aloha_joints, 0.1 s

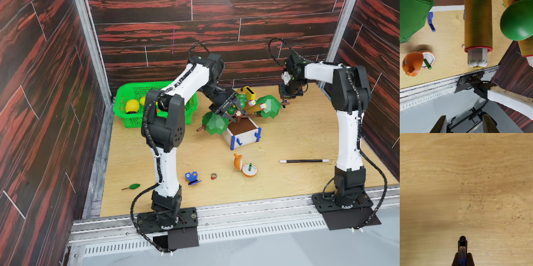R joints 6 120 98 -40 4 9, 513 -267 92, 46 -2 -89, -7 -100 -1, 5. L joints -31 94 92 -70 39 -55, 247 36 235, -12 -66 -74, 34 -73 59, 39. Camera -462 256 835, 72 -9 -68, -12 -99 0
[-0.547, 1.649, 1.603, -1.216, 0.681, -0.952, 0.41, 0.101, 2.098, 1.703, -0.694, 0.061, 0.160, 0.05]

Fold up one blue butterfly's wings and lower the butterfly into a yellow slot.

[-0.615, 1.606, 1.605, -1.265, 0.499, -0.917, 0.42, 0.147, 2.017, 1.789, -0.773, 0.082, 0.170, 0.00]
